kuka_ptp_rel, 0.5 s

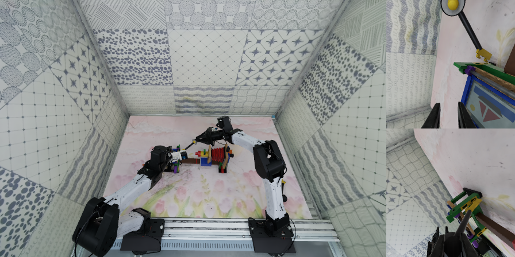R joints 22 128 94 -10 -55 79, 446 36 124, 6 92 -39, -49 -32 -81, 17. L joints -22 68 32 8 -9 71, 353 194 152, 85 -19 -49, -52 -17 -84, 22. Camera -95 65 906, 62 1 -78, 1 -100 0

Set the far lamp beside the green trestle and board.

R: PTP_REL {A1 0.41, A2 0.40, A3 0.19, A4 0.62, A5 0.28, A6 0.48}
R: GRIP(0.0)
L: PTP_REL {A1 0.00, A2 0.00, A3 0.00, A4 0.00, A5 0.00, A6 0.08}
